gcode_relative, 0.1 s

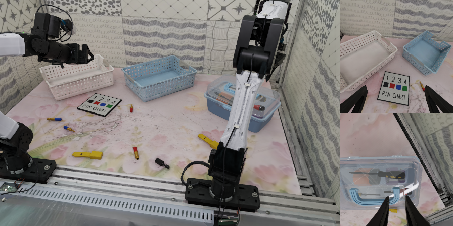R 398 -435 189, 10 -8 -99, -56 -83 1, 27. L 359 236 229, 84 -14 -53, -8 -99 14, 94. Camera -486 -237 638, 80 13 -59, 16 -99 0

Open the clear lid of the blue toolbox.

T1 G91 G1 X-3.6 Y2.6 Z-2.6 A-1.8 B-2.3 C0.1 S28.0
